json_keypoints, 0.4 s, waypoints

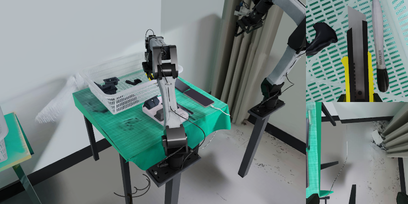R 267 -357 312, 47 -1 -88, -3 -100 0, 92. L 507 62 82, 34 -11 -93, -32 -95 0, 31. Camera -399 695 692, 66 -47 -58, -58 -81 0
{"right": {"points": [210.8, -355.9, 417.5, 268.8, -301.2, 311.8, 265.4, -413.3, 311.4]}, "left": {"points": [465.7, 75.4, 193.7, 498.4, 37.6, 81.7, 514.6, 85.8, 81.7]}}

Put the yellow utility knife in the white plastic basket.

{"right": {"points": [210.6, -355.9, 417.5, 268.9, -301.0, 311.9, 265.4, -413.1, 311.3]}, "left": {"points": [461.4, 81.6, 141.2, 496.3, 59.4, 28.2, 503.0, 78.2, 28.3]}}
